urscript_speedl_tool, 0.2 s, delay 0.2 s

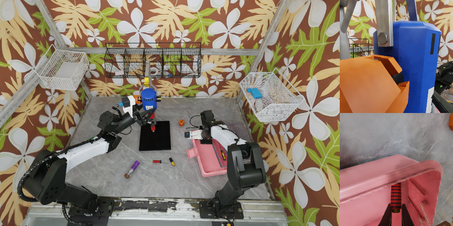R 195 809 481, -1 94 34, 1 -34 94, 13. L -87 519 477, 83 -29 48, 50 1 -86, 62. Camera 871, 0 77 64, 100 0 0

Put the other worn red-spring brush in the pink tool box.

speedl(in_tool([0.001, -0.014, 0.013, 0.04, 0.00, 0.01]), a=5) # right
rq_move(228) # right
speedl(in_tool([0.000, 0.000, 0.000, 0.00, 0.00, 0.00]), a=5) # left
rq_move(120) # left
